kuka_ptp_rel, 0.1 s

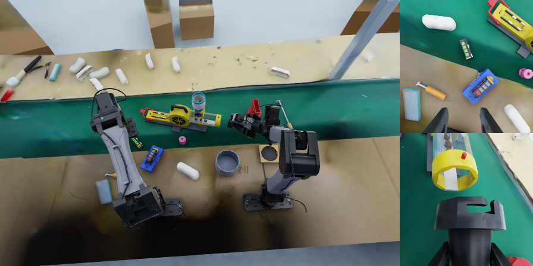R joints -7 90 36 4 -42 -67, 352 -154 60, 55 61 -57, 83 -40 38, 42. L joints 20 69 78 -77 1 1, 235 318 231, 35 12 -93, 33 -94 0, 36. Camera -193 49 982, 48 -1 -88, -6 -100 -2

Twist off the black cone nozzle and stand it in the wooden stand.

R: PTP_REL {A1 -1.37, A2 -0.97, A3 0.31, A4 -3.02, A5 -0.24, A6 4.75}
R: GRIP(0.0)
L: GRIP(36.3)
